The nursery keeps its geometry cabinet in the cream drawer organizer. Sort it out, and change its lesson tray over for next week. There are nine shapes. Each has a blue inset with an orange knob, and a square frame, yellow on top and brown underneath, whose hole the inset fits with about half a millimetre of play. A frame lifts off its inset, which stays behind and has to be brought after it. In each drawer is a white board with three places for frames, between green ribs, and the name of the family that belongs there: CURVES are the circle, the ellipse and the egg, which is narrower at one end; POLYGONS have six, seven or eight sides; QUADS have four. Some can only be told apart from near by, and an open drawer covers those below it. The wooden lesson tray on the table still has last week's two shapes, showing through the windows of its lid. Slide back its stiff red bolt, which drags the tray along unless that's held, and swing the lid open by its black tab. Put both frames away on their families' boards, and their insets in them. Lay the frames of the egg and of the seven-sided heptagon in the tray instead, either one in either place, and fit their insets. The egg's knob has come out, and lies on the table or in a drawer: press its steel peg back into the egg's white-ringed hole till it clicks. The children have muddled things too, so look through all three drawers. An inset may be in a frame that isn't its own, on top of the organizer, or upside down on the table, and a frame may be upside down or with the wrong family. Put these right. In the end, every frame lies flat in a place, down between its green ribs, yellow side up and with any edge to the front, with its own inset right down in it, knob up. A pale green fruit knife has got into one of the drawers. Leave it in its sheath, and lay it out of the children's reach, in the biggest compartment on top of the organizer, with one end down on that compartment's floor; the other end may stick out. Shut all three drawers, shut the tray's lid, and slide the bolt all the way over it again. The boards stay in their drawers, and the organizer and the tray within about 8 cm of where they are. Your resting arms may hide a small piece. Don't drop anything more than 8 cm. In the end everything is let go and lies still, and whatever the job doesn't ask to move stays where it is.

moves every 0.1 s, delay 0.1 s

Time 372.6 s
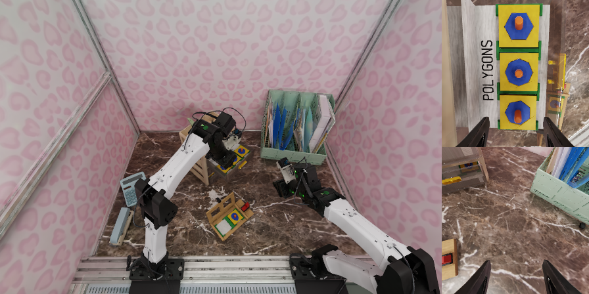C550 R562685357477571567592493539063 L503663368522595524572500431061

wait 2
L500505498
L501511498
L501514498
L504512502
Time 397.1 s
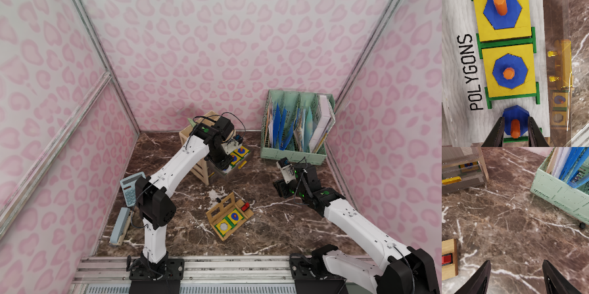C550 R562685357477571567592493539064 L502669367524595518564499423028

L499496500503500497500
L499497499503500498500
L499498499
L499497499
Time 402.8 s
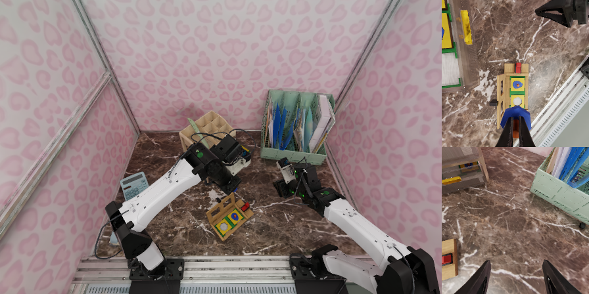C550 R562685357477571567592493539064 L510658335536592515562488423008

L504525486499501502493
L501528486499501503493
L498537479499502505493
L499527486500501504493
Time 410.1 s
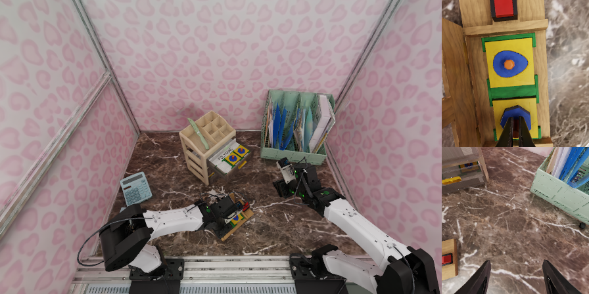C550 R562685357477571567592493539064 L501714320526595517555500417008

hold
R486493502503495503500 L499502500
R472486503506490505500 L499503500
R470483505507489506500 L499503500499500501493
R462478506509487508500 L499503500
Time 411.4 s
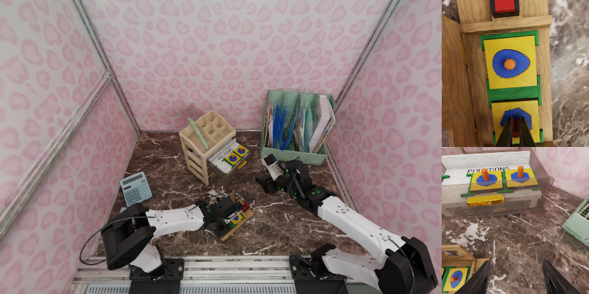C550 R539675359448555566578500562064 L501715320526595517555500417015

R465472506511489509500
R465477510510491508500
R467486515508493506500 L499489500
R471491518506496505500 L499478500
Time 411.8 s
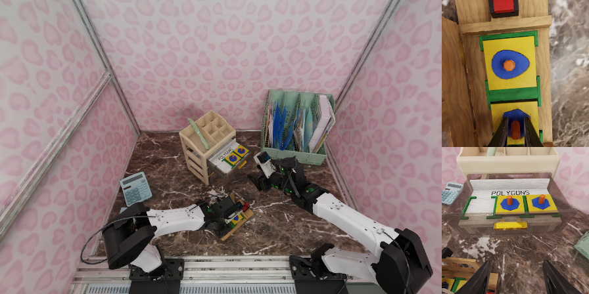C550 R531670360439547564572501569064 L501716320525595517555500417020

R481489515505498504500 L499471499500499499500
R488487509505499504500 L500467499500499497500
R493485505505499503500 L498468497499497493500
R494486504504499503500 L497471497498496491500
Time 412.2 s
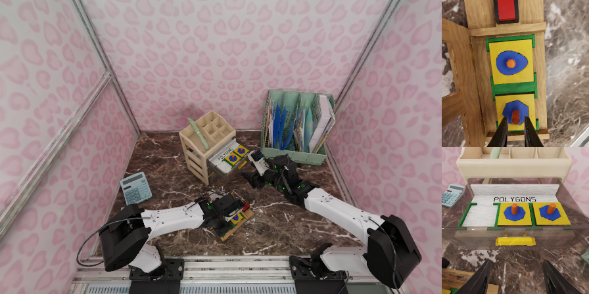C550 R525672364436545563570500571064 L501710320524596516556500417020

R495487503504499503500 L497475496497495489500
R495488503504499503500 L499478495497495488500
R495490502503499502500 L499480493496495486500
R496494501 L498482491495494485500
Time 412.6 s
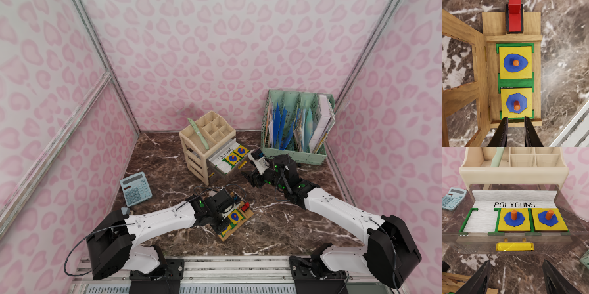C550 R525669364436542564570500571064 L500703320532594516560493421020

R498497501 L498481492493493482500
L501479493493493479500
R500503499 L504477494493492475500
R500503499 L507476494493492473500
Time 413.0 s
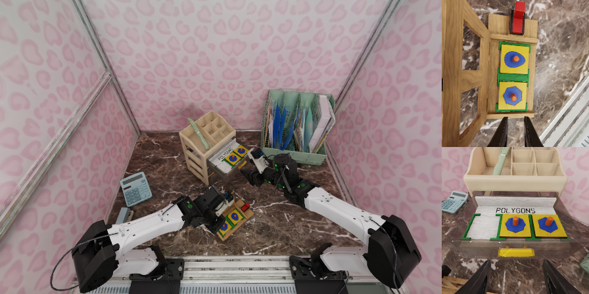C550 R524667365435540564570499572064 L498699319543589514566480427020

R501503500 L509474496493492471500
R500502500 L510472498493493470500
R501502500 L511470500494494470500
L511469501494495469500
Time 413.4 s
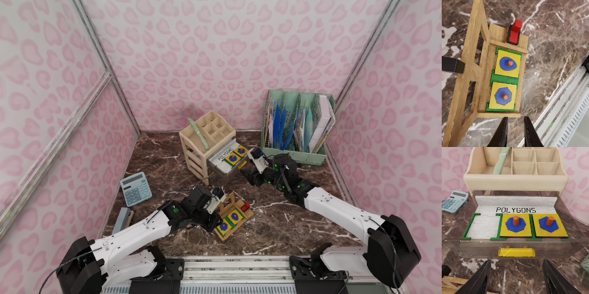C550 R524668365435541564570499572064 L497694318561578513567459438020

L511467503495496468500
L510466504495497468500
L509464505496498468500
L507462506497499468500
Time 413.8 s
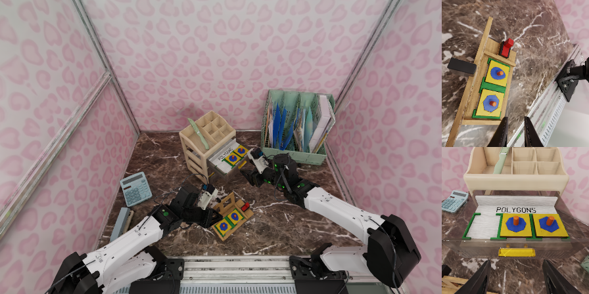C550 R524668365435541564569499572064 L497689321577562514560438450020

L505462507498501469506
L503463508499502470506
L500464508500503472506
L498466508501504474500
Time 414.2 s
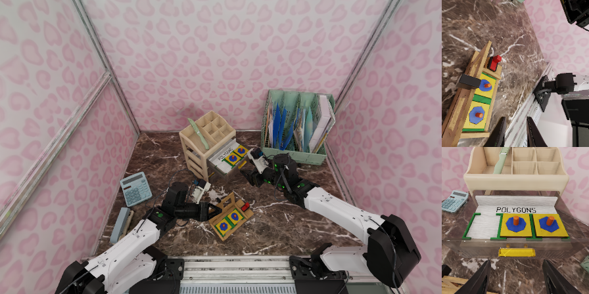C550 R524668365435541564569499572064 L496683325589543517546421459026

L494469510501505475505
L491471511500506476500
L484476515498506477506
L479480517498506478500
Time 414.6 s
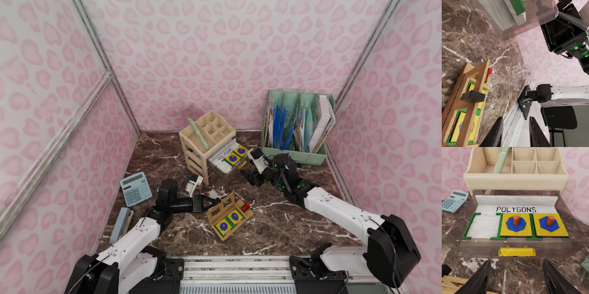C550 R524668365435541564569499572064 L493679332595525518529410468031

L475489517496506480507
L475496514495506483506
L481495507498507487500
L483500503496506489505
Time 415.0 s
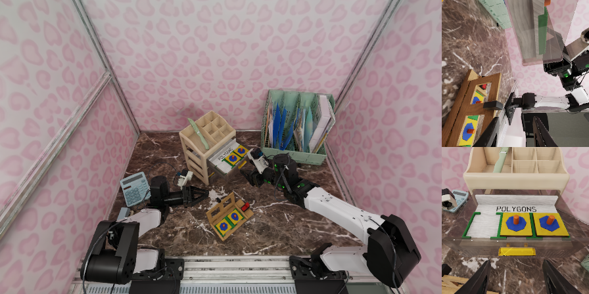C550 R524668365435541563569500572064 L484682342598511519514402485039

L484506502493505491500
L487515499487502492500
L492517495485501494500
L502512488485501495500
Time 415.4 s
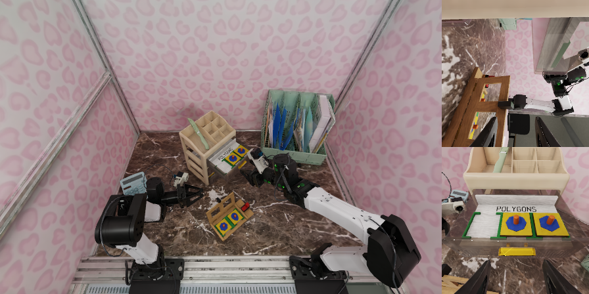C550 R524668365435541563569500572064 L478689345598505519505400504043

L508507485486501496500
L513503484488500497500
L516502485490499498500
L516498490494499499500
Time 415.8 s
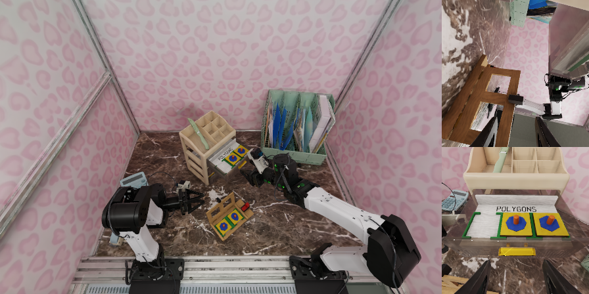C550 R524668365435541563569500572064 L479694342598506519501403523043

L515496494497498499500
L510494498
L509495500502498499500
L509494502504498500500
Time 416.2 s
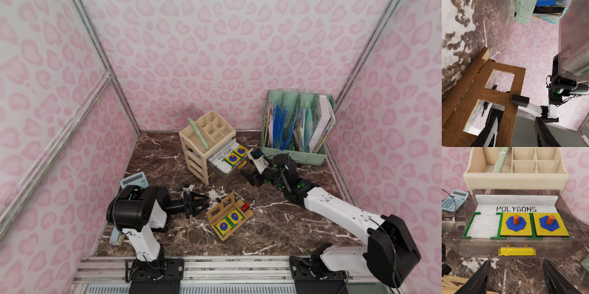C550 R524668365435541563569500572064 L485695339598507518501405532043

L510494501505499500500
L510494501505500500500
L509493502506499499500
L510494503505500499500
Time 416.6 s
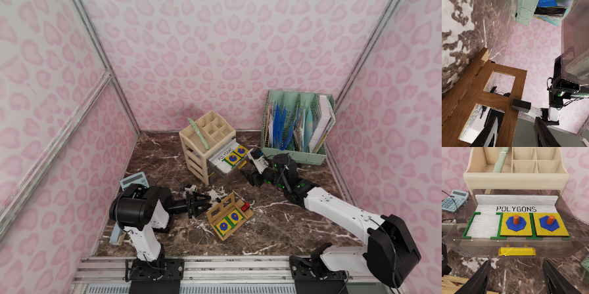C550 R524668365435541563569500572064 L487696339598508519501406534043

L508493503506500499500
L505491503507500499500
L502491502507499499500
L502492501506500499500
